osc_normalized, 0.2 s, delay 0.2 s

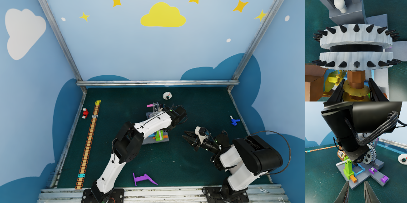R 272 -122 138, 50 86 -4, 87 -50 0, 26. L 362 23 89, 44 29 -85, 11 -96 -27, 38. Camera -112 78 906, 63 -3 -78, -2 -100 2

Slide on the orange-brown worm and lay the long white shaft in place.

[0.000, 0.000, 0.000, 0.000, 0.000, 0.000, 0.43, 0.000, 0.000, -0.005, 0.001, -0.018, 0.008, 0.41]
